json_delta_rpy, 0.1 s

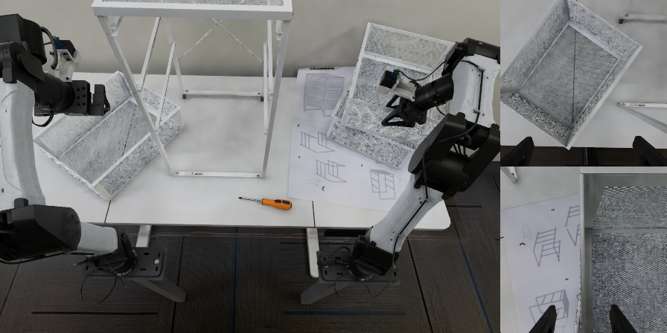R 359 -383 204, 19 47 -86, 94 -34 2, 51. L 278 360 303, 46 1 -89, 3 -100 1, 95. Camera -166 -11 828, 50 -1 -87, 2 -100 2

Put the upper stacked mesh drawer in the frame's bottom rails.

{"right": {"grip": 0.53}}
